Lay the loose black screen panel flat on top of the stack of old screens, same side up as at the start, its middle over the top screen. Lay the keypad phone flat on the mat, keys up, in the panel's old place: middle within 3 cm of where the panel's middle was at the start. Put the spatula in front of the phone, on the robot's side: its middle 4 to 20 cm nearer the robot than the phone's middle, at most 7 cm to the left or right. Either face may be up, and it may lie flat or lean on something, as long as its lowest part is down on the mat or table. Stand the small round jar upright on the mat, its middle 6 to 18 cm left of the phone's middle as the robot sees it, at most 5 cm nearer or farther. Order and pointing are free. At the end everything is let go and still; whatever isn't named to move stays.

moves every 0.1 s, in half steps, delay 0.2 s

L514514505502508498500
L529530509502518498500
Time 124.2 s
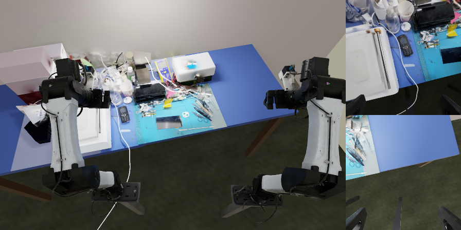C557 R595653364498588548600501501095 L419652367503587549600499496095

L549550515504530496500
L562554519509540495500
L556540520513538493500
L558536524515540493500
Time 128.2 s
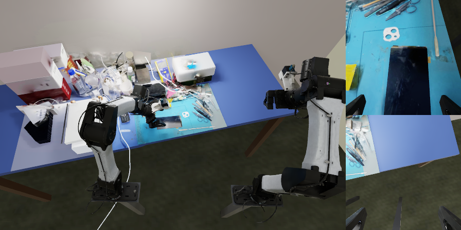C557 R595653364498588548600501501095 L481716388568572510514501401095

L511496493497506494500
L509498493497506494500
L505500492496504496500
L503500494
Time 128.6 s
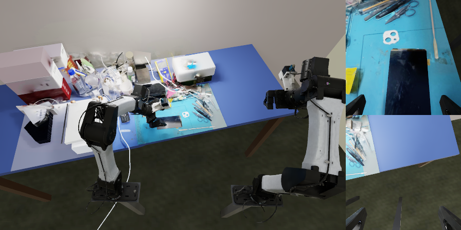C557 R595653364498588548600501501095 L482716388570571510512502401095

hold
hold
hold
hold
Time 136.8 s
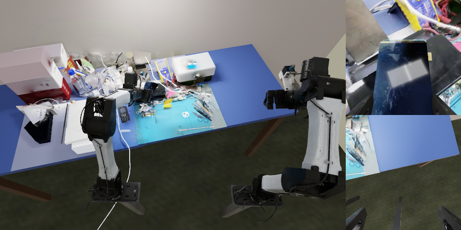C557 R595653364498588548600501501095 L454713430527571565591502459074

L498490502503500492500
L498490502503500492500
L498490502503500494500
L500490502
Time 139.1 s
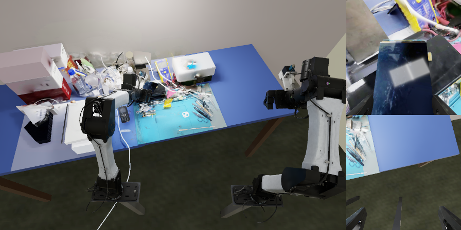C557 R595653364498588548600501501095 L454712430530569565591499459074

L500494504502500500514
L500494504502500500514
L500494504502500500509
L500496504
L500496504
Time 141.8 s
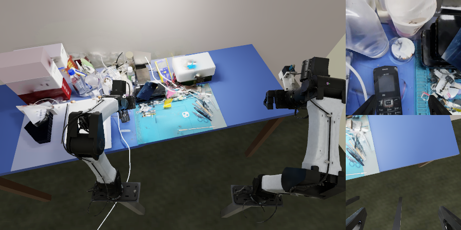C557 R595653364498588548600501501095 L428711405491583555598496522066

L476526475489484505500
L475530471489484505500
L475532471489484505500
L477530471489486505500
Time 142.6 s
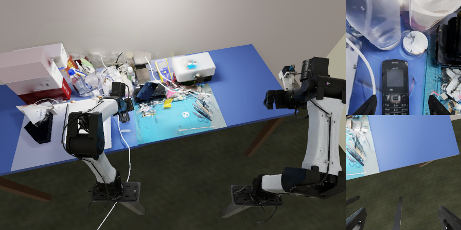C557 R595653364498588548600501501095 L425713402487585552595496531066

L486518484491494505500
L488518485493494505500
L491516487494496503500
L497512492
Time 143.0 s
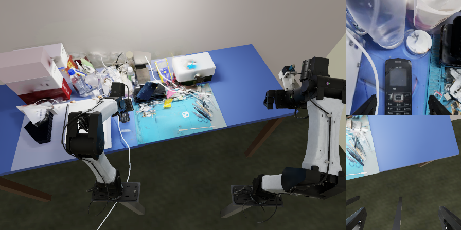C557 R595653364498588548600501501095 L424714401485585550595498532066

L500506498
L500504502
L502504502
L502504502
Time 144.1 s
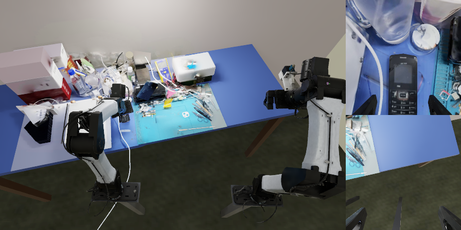C557 R595653364498588548600501501095 L423716400483586547594500534066

L502496504
L502496504
L502496504
L502496504
L502496504
L502496504
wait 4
L505510490496500498500
L508522479490502497500
L511532471488502495500
L512540465484502494500
L512542463484500494500
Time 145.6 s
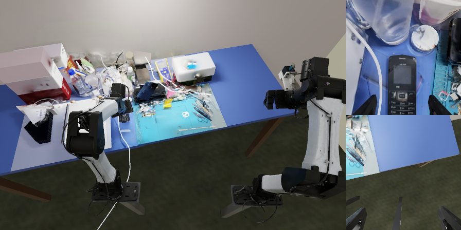C557 R595653364498588548600501501095 L423715400483586548594499534066

L510546465486500497500
L507544469488500497500
L505542472490500497500
L506532481494500497500
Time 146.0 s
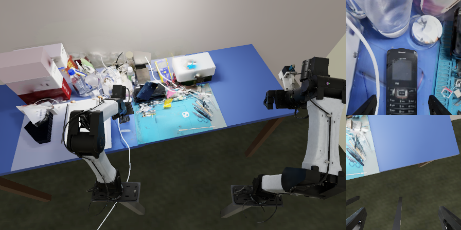C557 R595653364498588548600501501095 L424719398485588544594499534066

L504528484
L503528486
L503532486
L503530486
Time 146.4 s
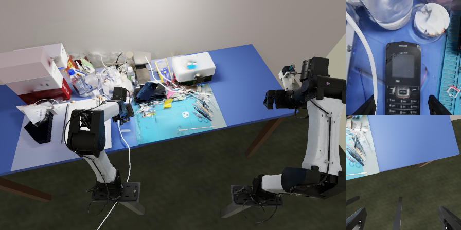C557 R595653364498588548600501501095 L424722396485589543594499534066

L503524486
L503516486
L503514486
L504514484
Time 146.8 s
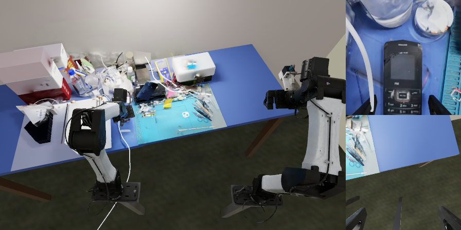C557 R595653364498588548600501501095 L424724397485589543594499534066

L503512486
L503506490
L502502496
hold
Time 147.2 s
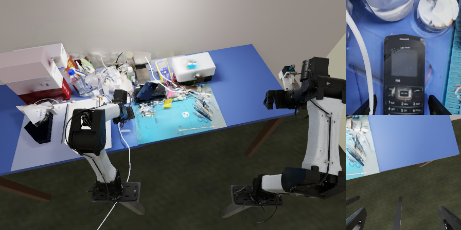C557 R595653364498588548600501501095 L424726395486590541594499534066

hold
L502498500500500500495
L500498500500500500495
L500498500500500500490
L498498500500500500490
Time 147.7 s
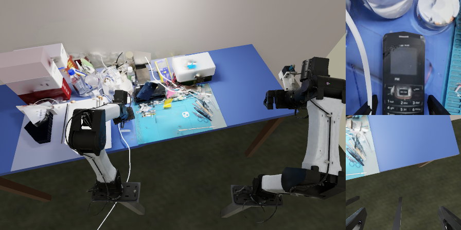C557 R595653364498588548600501501095 L424726395486590541594499534063

L498498500500500500490
L500498500500500500490
L500498500500500500490
L498498500500500500490
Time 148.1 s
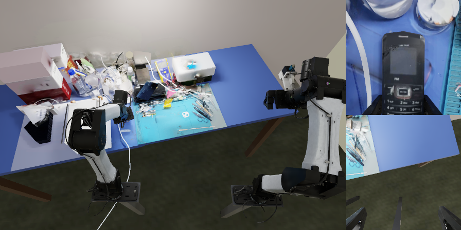C557 R595653364498588548600501501095 L424726395486590541594499534049

L498498500500500500495
L500498500500500500495
L500498500500500500495
L500498500500500500505
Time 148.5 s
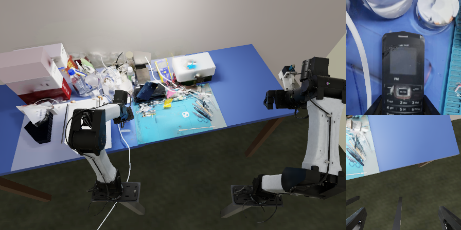C557 R595653364498588548600501501095 L424726395486590541594499534047

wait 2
L508482499500502500500
L517466496500504500500
L527454493500514502500
L534442498502526500500
L548442505506536501500
L556450506506544501500
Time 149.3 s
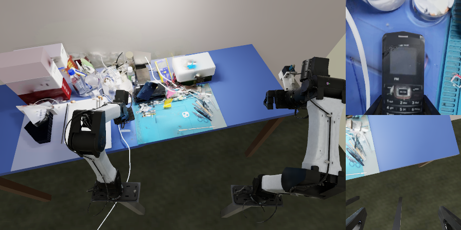C557 R595653364498588548600501501095 L427724392487591539595500531047

L570464503506552501500
L576472502506556501500
L578474502508558501500
L580476500508560501500
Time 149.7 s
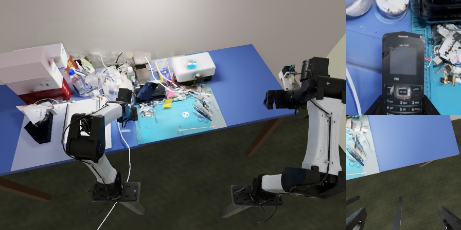C557 R595653364498588548600501501095 L435719391496591541599499511047

L581476498508560501500
L581478496506560501500
L581476498508560501500
L580474500508560499500
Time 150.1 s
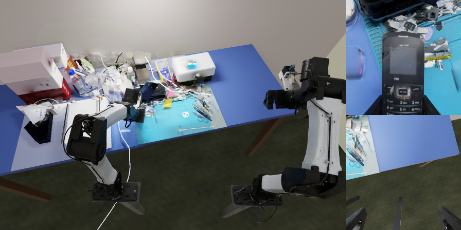C557 R595653364498588548600501501095 L447718390507591540599499483047

L582470504510562497500
L584472507510562497500
L586478503508562497500
L586488501506562499500
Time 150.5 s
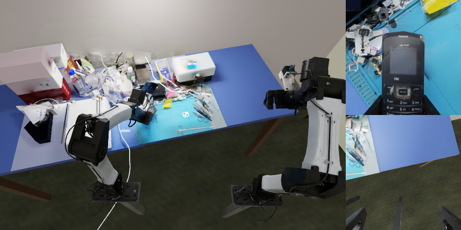C557 R595653364498588548600501501095 L459717388519591537590500457047

L583506498504560498500
L575516498502556498500
L557516498502544498500
L548514503504538498500
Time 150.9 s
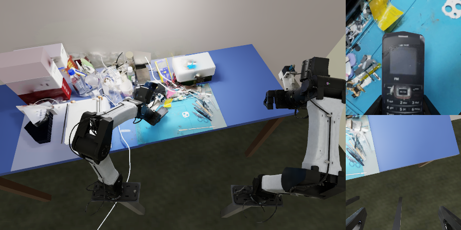C557 R595653364498588548600501501095 L471716387529590532574500433047

L542510506506534497500
L541510510506530497500
L537510512507526495500
L531508515507520495500
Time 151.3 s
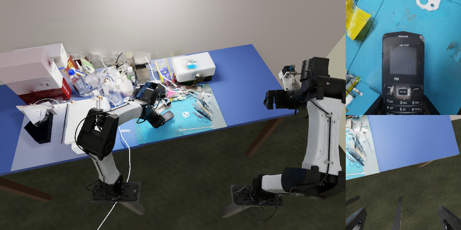C557 R595653364498588548600501501095 L476720385533591525562500421047

L526506517507514493500
L522508518507510493500
L522510516507508493500
L521512514507508495500
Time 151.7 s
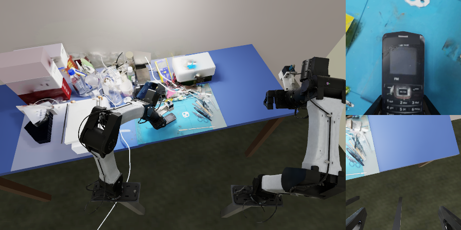C557 R595653364498588548600501501095 L478722384534591523556499417047

L517510510505508494500
L515508508505506494500
L514506505502506496500
L512506503502506496500
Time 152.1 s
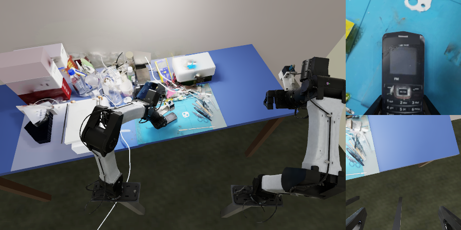C557 R595653364498588548600501501095 L479723386535590524555501417047

L512508501500506496500
L512508503500506496500
L510508501
L508504501
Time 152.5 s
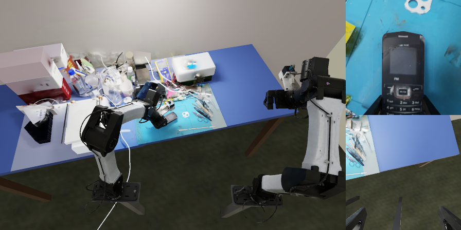C557 R595653364498588548600501501095 L480723386536590524555501416047

L506498503
hold
hold
hold
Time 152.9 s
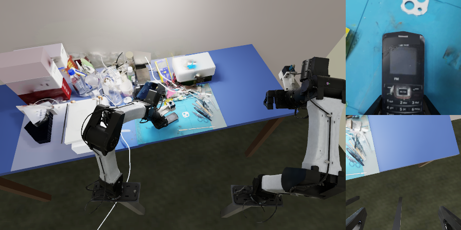C557 R595653364498588548600501501095 L481724386538590524553500415047

hold
L498500500500500500520
L498500502500500500520
L498500500500498500513
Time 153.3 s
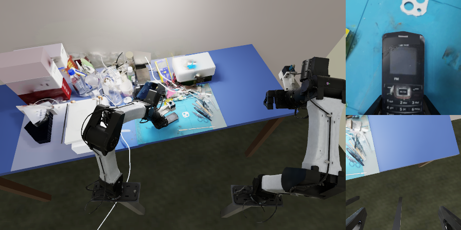C557 R595653364498588548600501501095 L481724386538589524553500415047

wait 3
R486512503500492500500
R473524505500484500500
R455544509502470500489
R438548514506458501489
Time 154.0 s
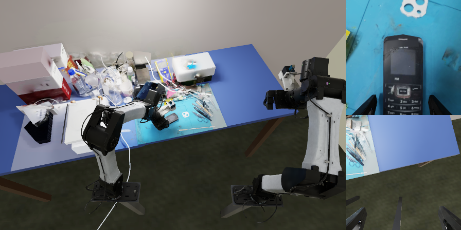C557 R595654363498588547600501502095 L481724386538589524553500415066

R446532517510464501494
R442528520512460501493 L498480498
R437532524514456501493 L498458500
R446528519512462503500 L498456500
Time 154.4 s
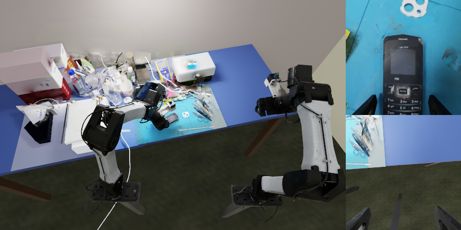C557 R588663363491590543599502516084 L481724386538589524553500415066

R446528519512462503493 L489426509506494499500
R444528520512460503493 L479406512510488497500
R446528517510462503500 L475406511510486497500
R438534518510456503493 L454420519515474495500
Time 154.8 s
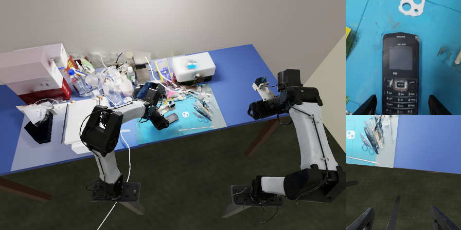C557 R580670366482589542594502535073 L480721385537590522554499416066

R433540521510452505494 L433440521515464495500
R444534516508462505500 L440464516510468497500
R442542518506460505493 L436476519513464495500
R438544520508456505493 L435478529517462494500
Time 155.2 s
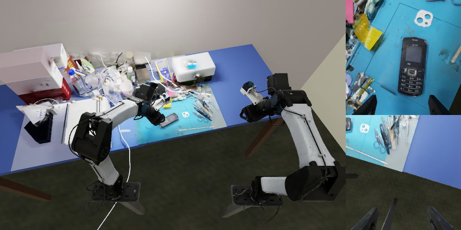C557 R572676367474588540585502553065 L474710387537587532563502422066

R446536515506462505500 L447480529515468495500
R440542514506458505493 L444478540519466494500
R436544515508454505493 L440480552523462492500
R444536512505462507500 L450484541519468494500
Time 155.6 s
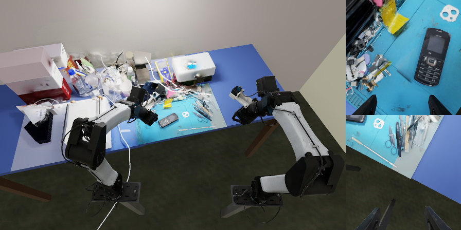C557 R565683369467588535574502567057 L465710388532586540575503434066

R440544512503458506494 L441482546521464494495
R436546514505456507494 L440478554523462492495
R443538508505462507500 L449478545521468494500
R439544506503458506493 L441480548523466494500
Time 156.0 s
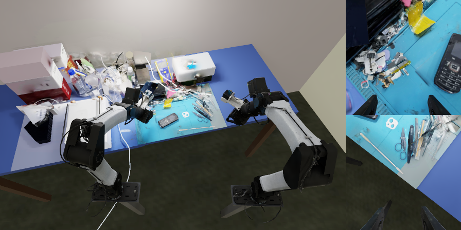C557 R558689372460587529561501579048 L457711393527583549585504447063

R437546508503456506493 L438480552525464495500
R443538506503462506500 L447482545521468494500
R437544508503458506492 L441484550521464494500
R435542509505456507492 L438490552521462494500
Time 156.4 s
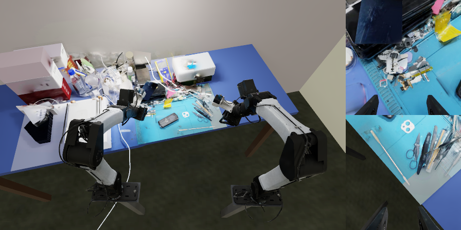C557 R550697373455587521545501590040 L449711397520579558592504462062

R441536508503462508500 L443498544517466496500
R437538510503460508495 L439508546517464496495
R434530515507458509495 L441508548519464496495
R436522515507462509500 L447504547519466496500
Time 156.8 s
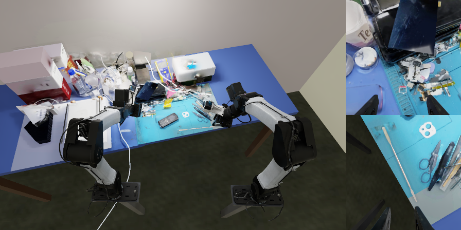C557 R542706373452587511527503596031 L441711403513574566597504477061

R438524512505464509500 L449504545516468498500
R447518507503468508500 L455502544516470498500
R451516507503470508500 L457502542516472498500
R455514503501474508500 L462500538514474497500
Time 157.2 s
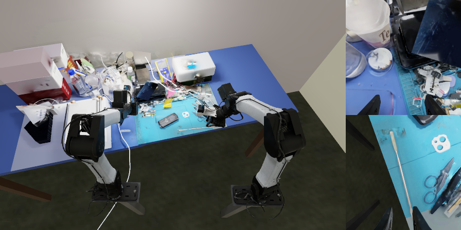C557 R535712376450587505511501599028 L435714408504571571600502492058

R462512500501476508500 L466494535514478499500
R470506499499482508500 L473488529514484499500
R474504497499484508500 L473486529514486501500
R474504497497486506500 L473488527512486501500
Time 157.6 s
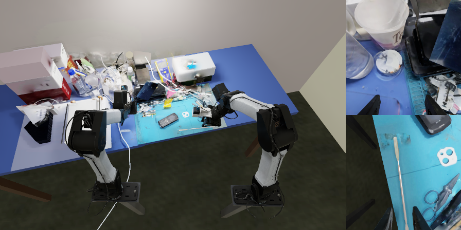C557 R530715377449586500500499600028 L431717411499569573600501501058

R472506497497486506500 L473492527510486501500
R470508495495486506500 L473494527510484501500
R473510493495486506500 L475490528510486501500
R479506492495488506500 L479486528512488501500
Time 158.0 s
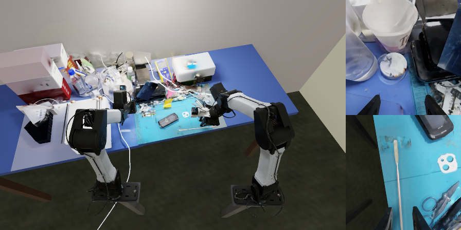C557 R528716378449586499495498600028 L430718412496567574600500506058

R483502490495492506500 L481480526512490501500
R487498491495494506500 L481478524512492501500
R487498491493494505500 L484480522510494503500
R487498491493494505500 L484480520508494503500
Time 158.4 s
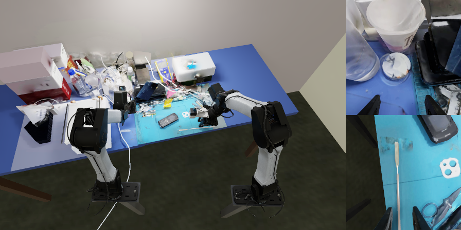C557 R526717379449586498491498600028 L429719413494567574600499509058

R487498491493494505500 L486482521508494503500
R489500489493496505500 L488484519508494503500
R493500489496498504500 L491490513506496501500
R497500494 L495496506
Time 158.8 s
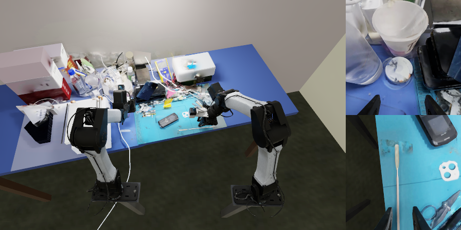C557 R525717378448585496490498599028 L427717414492565576599500510058

hold
hold
hold
hold
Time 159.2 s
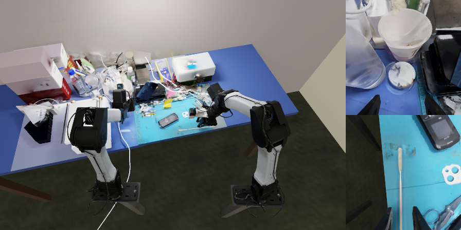C557 R524717378447584495489499599028 L426716415491563577599500512058

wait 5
R495518493498498498500 L499516512
R491530491 L496526524
R489530491 L496528524
R492532495 L494524521500502500500
R498528502 L496516520
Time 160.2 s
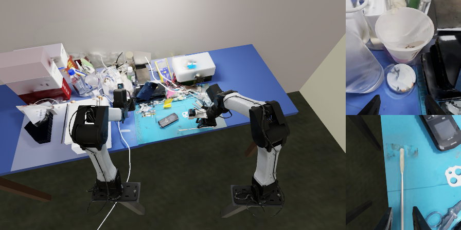C557 R524718377447584494488500599028 L426718417491564577599500512058

R499526506 L498512522
R500524504 L500512518
R500518504 L501508510
R500518504 L501506510
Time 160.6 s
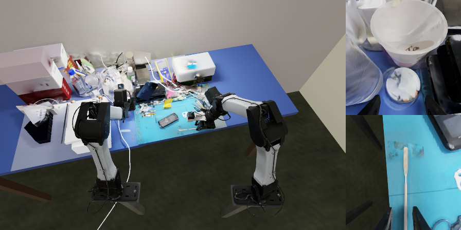C557 R523722376447584493487500599028 L425723420490564576599500513058

R500520504 L501508512
R500524502 L501512514
R502526502 L501516512
R500520502 L499512508
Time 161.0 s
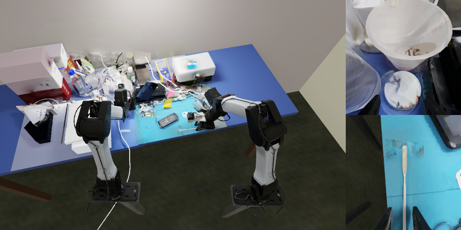C557 R523724376447584493487500599028 L425724422490564577599499513058

R502514502 L500506504
R502510502
R502508502
R502508502
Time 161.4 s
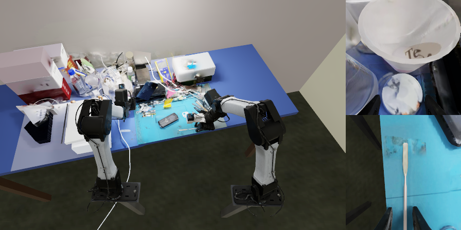C557 R523725376447584493487500599028 L425726423490564577599499513057

R502508502
R502508502
R502508502
R500508502
R502508502
